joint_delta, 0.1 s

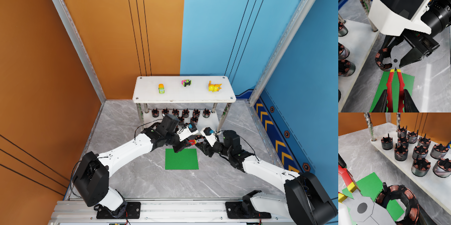R joints 23 71 28 14 -26 -13, 297 -98 137, 56 71 -44, 78 -62 0, 49. L joints -43 87 66 -25 23 21, 261 -29 189, 21 -73 -66, -96 -28 0, 24. Camera -133 65 874, 66 0 -76, 0 -100 0

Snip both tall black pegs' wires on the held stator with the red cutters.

R500500500500500500458 L516472493471511513521
